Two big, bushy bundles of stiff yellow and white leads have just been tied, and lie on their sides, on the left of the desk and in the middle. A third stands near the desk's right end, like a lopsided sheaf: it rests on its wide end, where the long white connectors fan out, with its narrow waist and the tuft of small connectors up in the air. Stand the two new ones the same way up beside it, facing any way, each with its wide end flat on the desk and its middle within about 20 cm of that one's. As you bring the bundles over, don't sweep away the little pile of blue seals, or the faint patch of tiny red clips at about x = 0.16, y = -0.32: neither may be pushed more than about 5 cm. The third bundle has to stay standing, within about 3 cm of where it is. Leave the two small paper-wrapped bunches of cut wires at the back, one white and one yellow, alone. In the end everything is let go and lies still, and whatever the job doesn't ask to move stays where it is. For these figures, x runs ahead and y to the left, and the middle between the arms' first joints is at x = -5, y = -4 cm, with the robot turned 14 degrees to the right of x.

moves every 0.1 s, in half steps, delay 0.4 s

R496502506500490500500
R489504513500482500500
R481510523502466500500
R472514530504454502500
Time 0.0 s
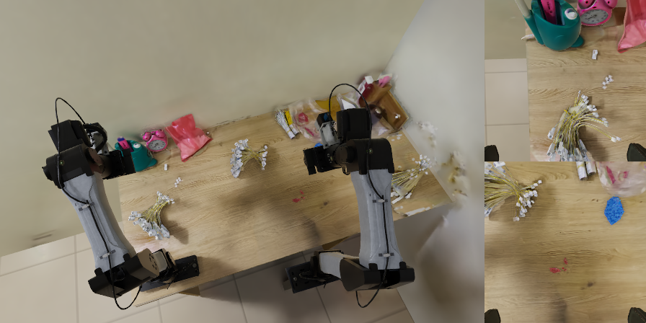C562 R554675350488588545596499527092 L406676341489590543596499527092

R470520532508446502500
R468530530508442502500
R468540526508440504500
R468544526510438505500
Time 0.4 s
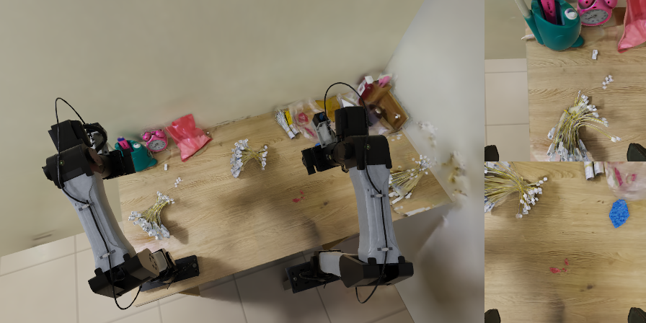C562 R552677353484589543592499538092 L406676341489590543596499527092

R468548526512438507500
R466550524514438507500
R466552524516438507500
R467554522517440509500
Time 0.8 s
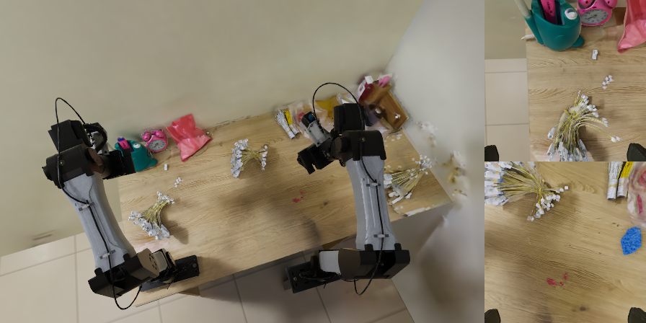C562 R549683358472587540579498561092 L406676341489590543596499527092

R469554522519442509500
R469556520521442511500
R469556520523442511500
R469556520525442514500
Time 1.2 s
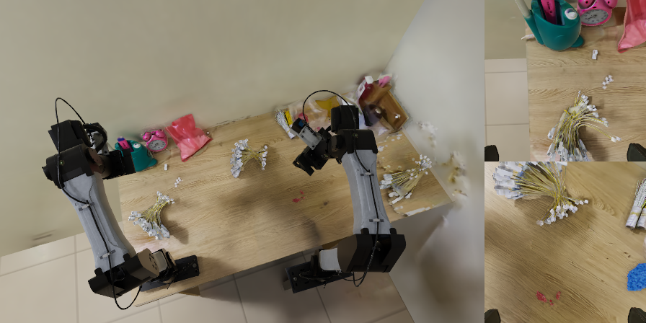C562 R544694363457584535555494583092 L406676341489590543596499527092

R469556520527444514500
R469554518529446516500
R469554518531448516500
R469552516533450518500
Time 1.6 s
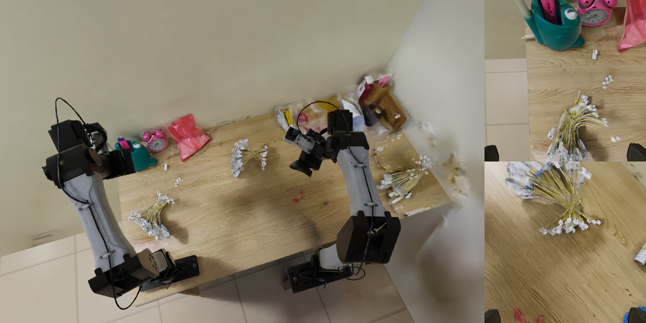C562 R541703367447579531535487593092 L406676341489590543596499527092

R477532509523464515500
R480526505521468513500
R481520511523470513500
R481526511523472513500
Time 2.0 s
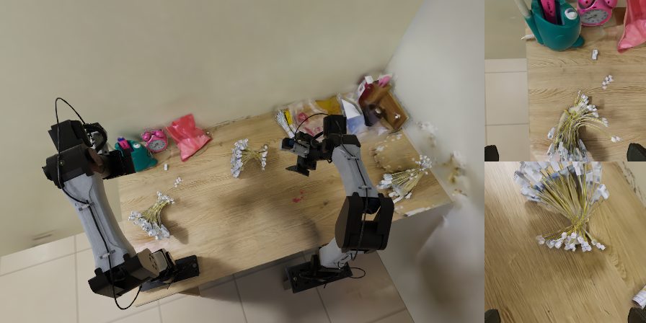C562 R537713371436571527511474596092 L406676341489590543596499527092

R486522505515478513500
R488516501513482513500
R490510505513484513500
R490512505513484511500
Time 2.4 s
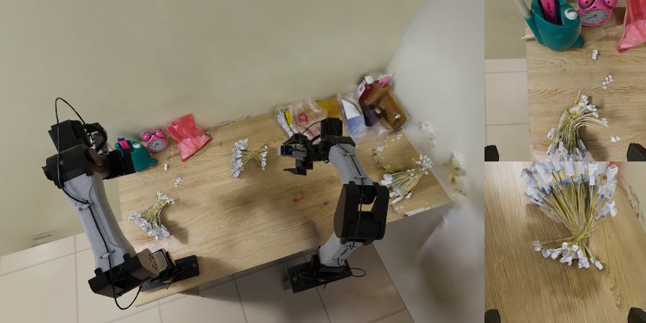C562 R534718373429566525499463593092 L406676341489590543596499527092

R492514503511486511500
R494508502509488511500
R492508501509488511500
R492510505511488511500
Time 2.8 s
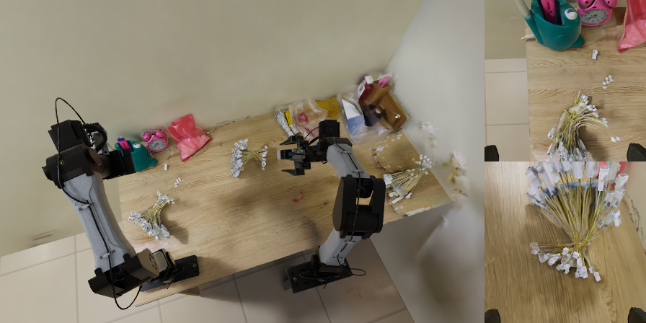C562 R533721374425562523492457590092 L406676341489590543596499527092

R494508504509490511500
R496504500503494508500
R496500498501496508500
R498498498501498508500
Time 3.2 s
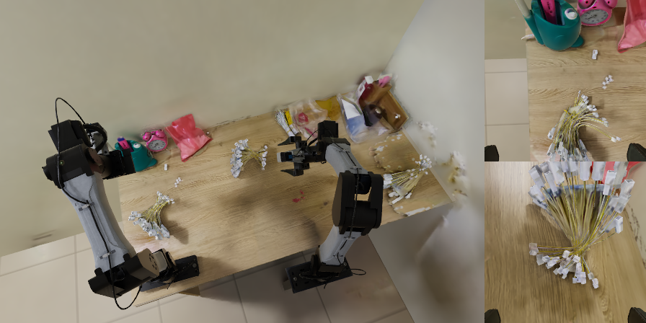C562 R532723375423559522488452587092 L406676341489590543596499527092

R498498498502498506500
R498500498500498506500
hold
hold
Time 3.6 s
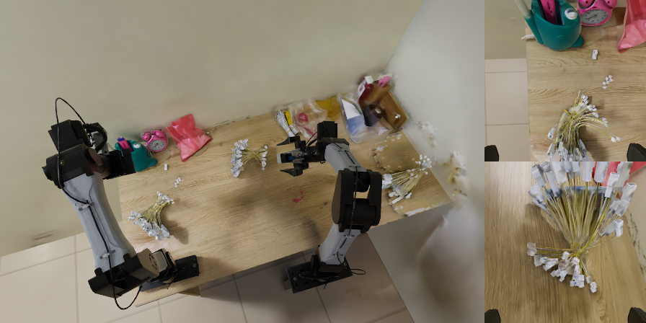C562 R532724375422558522486450586092 L406676341489590543596499527092

hold
hold
hold
hold
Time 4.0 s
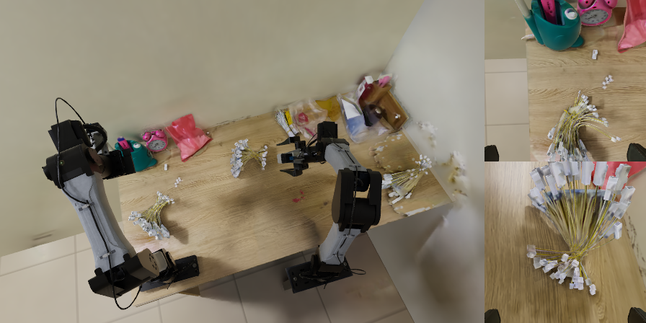C562 R531724375420556521487450585092 L406676341489590543596499527092

R486518503
R470534506
R451552509
R439556506490502499500
R444554504488504499500
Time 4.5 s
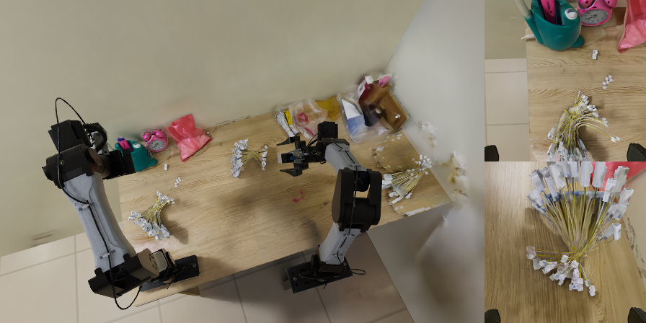C562 R531724376420556522487448584092 L406676341489590543596499527092

R466536500488508499500
R472528502488508497500
R472522506492506498500
R467524508492504498500
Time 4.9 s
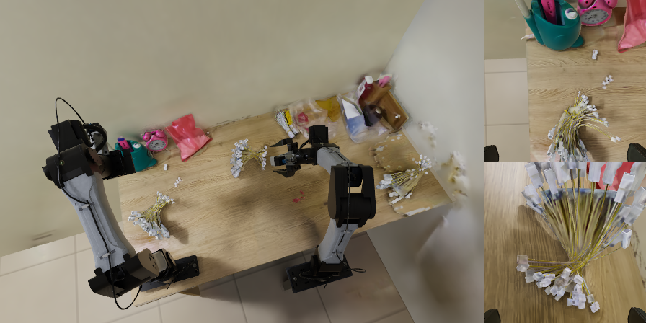C562 R523732378419554522486445583092 L406676341489590543596499527092

R472524506492504498500
R476520504492506496500
R480516507494506496500
R480514505494504496500
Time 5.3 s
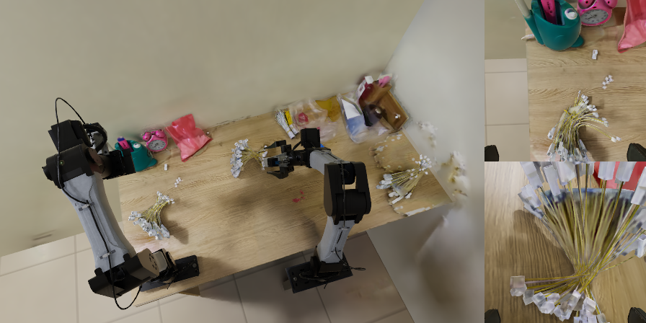C562 R519736379419554522487447584092 L406676341489590543596499527092

R486514503494504498500
R486512505
R484510507
R484510505
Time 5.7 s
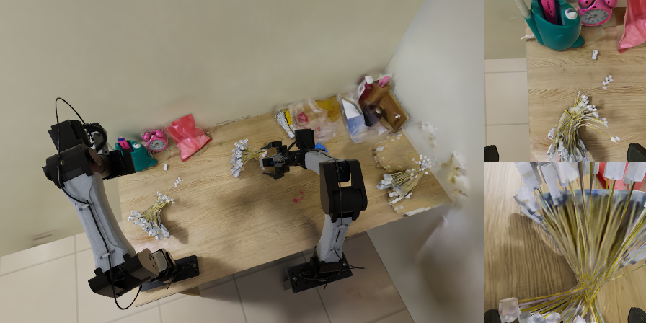C562 R516738379419555521487448585092 L406676341489590543596499527092

R486506503
R490504503
R492502503
R494502504
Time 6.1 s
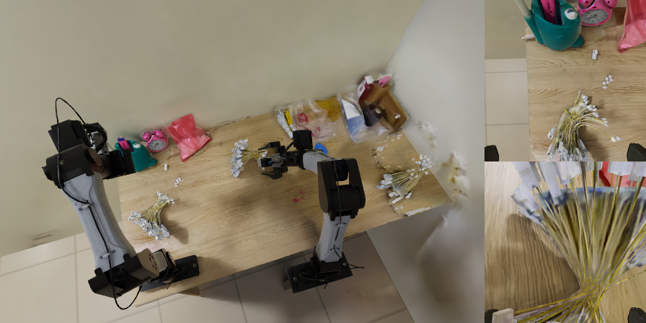C562 R515739380419555521488449585092 L406676341489590543596499527092

R494502504
R494500504
R496500504
R500498504
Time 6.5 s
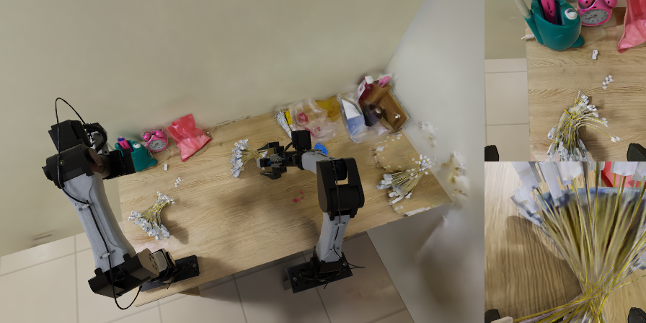C562 R514740380419555521488449585092 L406676341489590543596499527092

hold
hold
hold
hold
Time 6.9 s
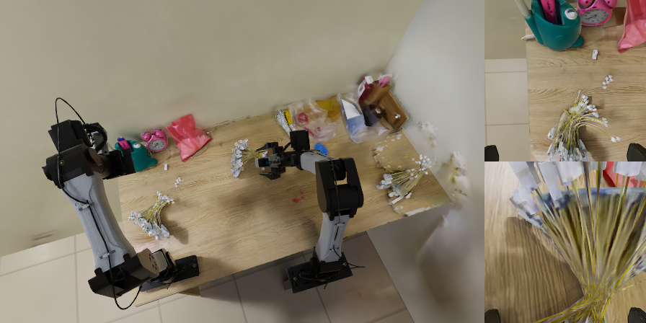C562 R513740380420556521488450586092 L406676341489590543596499527092

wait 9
R498500500500500500460
R498500500500500500460
R500500500500500500460
R500502500500500500460
R500502500500500500460
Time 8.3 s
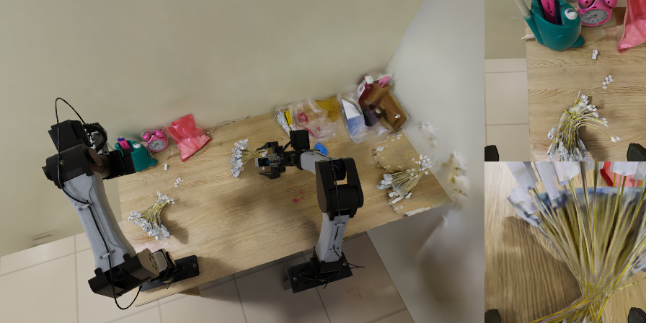C562 R513740380420556522488450586070 L406676341489590543596499527092

R500502500500500500460
hold
hold
hold
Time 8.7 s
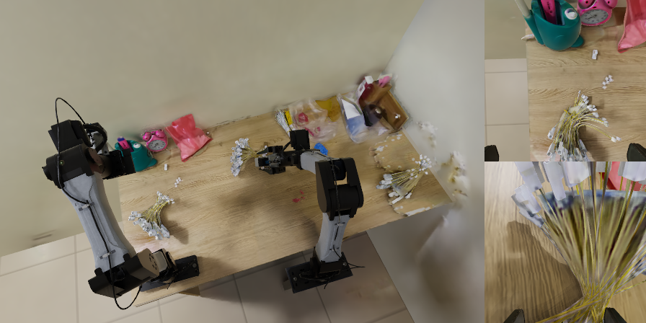C562 R513740380420556522488450586058 L406676341489590543596499527092

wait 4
R504480496
R508458497
R514420495
R520382495506500500490
R518392505516500501490
R507408518524498503490
R501438512520496503490
R502456504514496503490
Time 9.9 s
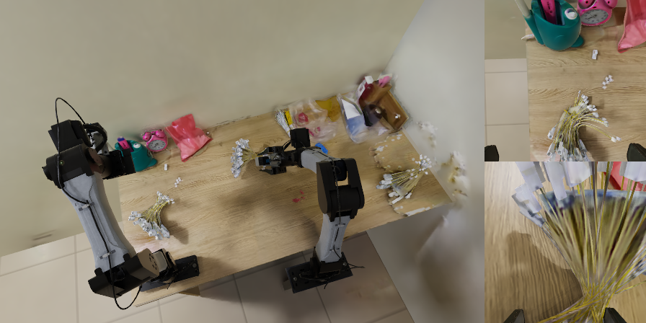C562 R515737376421560516488460591058 L406676341489590543596499527092

R500456506514496503490
R500456506514498505490
R500458506512498505490
R500466504510498505490
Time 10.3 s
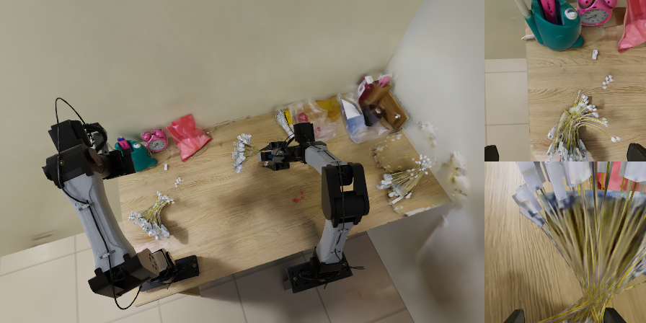C562 R516731378421559519488455589058 L406676341489590543596499527092

R498480502506498504490
R498494498
hold
hold
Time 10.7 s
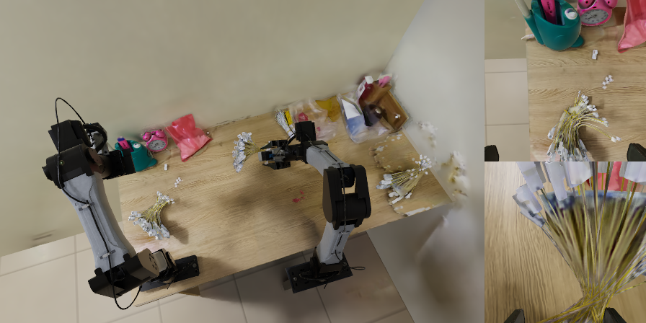C562 R516726379421557522488450586058 L406676341489590543596499527092

hold
hold
hold
R500502500474516506490
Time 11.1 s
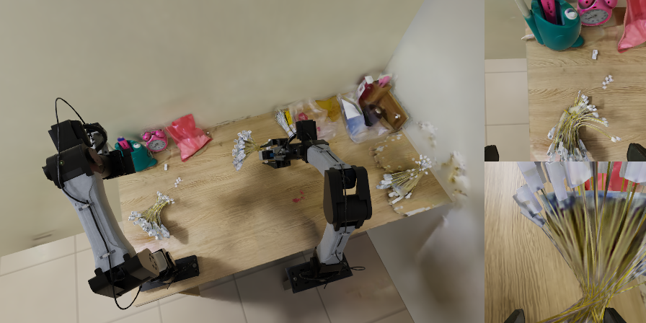C562 R516725379420556521488450586058 L406676341489590543596499527092

R500502500451534513490
R506490500443542514490
R512478499443546512490
R518466499449546511490
R524460503455546507490
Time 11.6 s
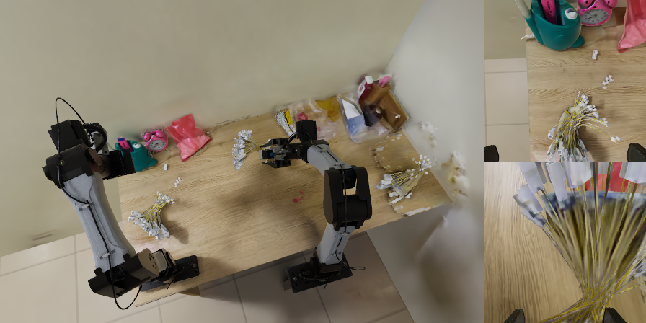C562 R516725379420556521493455589058 L406676341489590543596499527092

R528462504455546507490
R530466506456546505490
R532466506456546505490
R532466506458546505490
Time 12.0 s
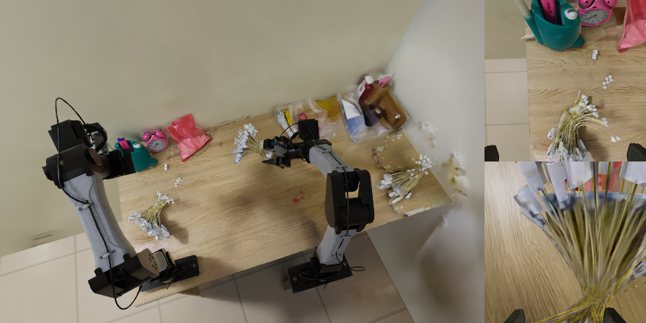C562 R518720378421557524514479597057 L406676341489590543596499527092

R534464506462546506490
R536464504462546506490
R538466504461546508490
R540466505461546508490
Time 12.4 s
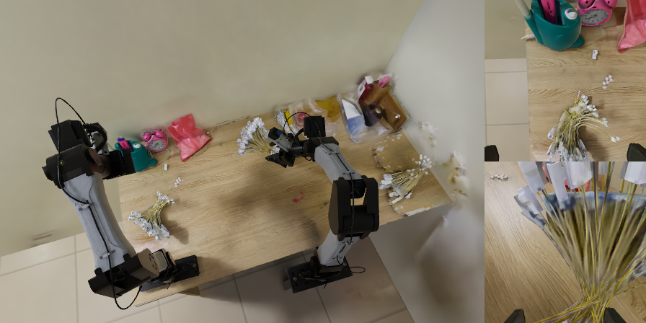C562 R522714377424559527534502594057 L406676341489590543596499527092

R540466503461546508490
R540466503463546508490
R540466503465546508490
R542468503465548508490
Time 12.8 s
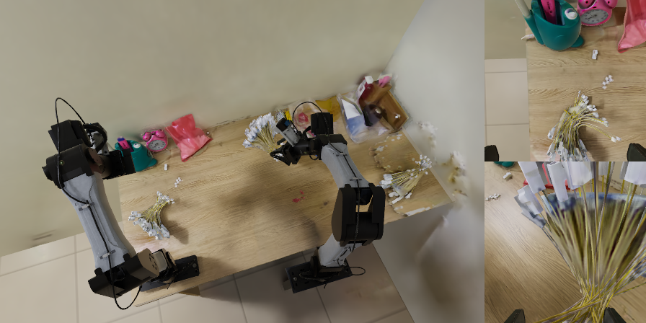C562 R527709377428562530553521582057 L406676341489590543596499527092

R544470503465548508490
R544472503463548508490
R546474503465546508490
R546474503465546508490
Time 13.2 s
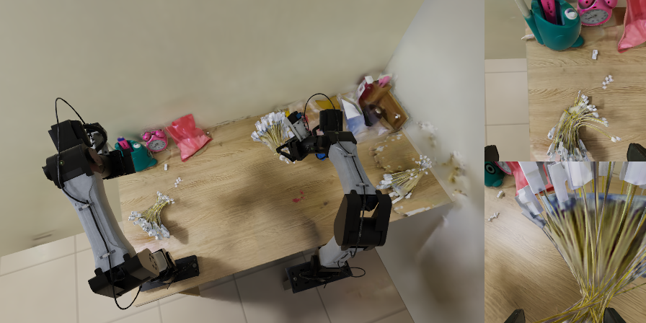C562 R533703376431564534567538564057 L406676341489590543596499527092

R546476503467548508490
R546476505467548508490
R548478503467548508490
R548480503467548508490
